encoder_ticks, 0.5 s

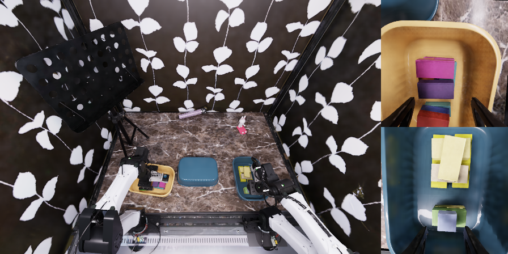R joints 16 43 33 -61 2 14, 153 -267 81, 32 5 -95, 3 -100 -4, 47. L joints -4 67 45 -63 13 93, 184 252 78, 5 -23 -97, -99 12 -8, 78. Camera -101 71 899, 62 -2 -78, -1 -100 2
2230,2541,2426,1356,2076,2208,47,2007,2809,2560,1336,2197,3102,78

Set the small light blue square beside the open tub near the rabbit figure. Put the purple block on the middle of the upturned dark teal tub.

2238,2635,2393,1411,2083,2230,47,1986,2907,2555,1404,2182,3058,78
